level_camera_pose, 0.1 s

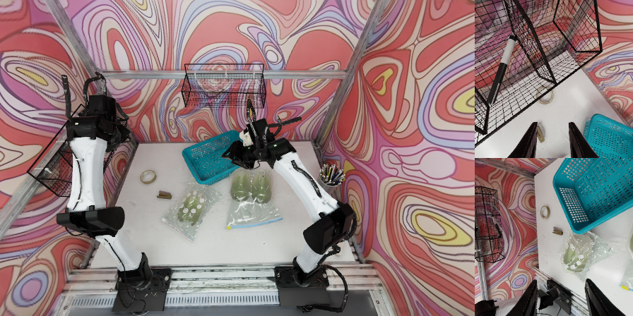R -32 576 474, -71 63 31, 67 75 1, 46. L -462 521 522, -41 74 53, 58 -23 78, 29. Camera 897, 0 77 64, 100 0 0
R492644368429563531567575501046 L385630381459574553558477578029

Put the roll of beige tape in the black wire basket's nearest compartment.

R492644368429563531567575501045 L393643385452572550563488577030
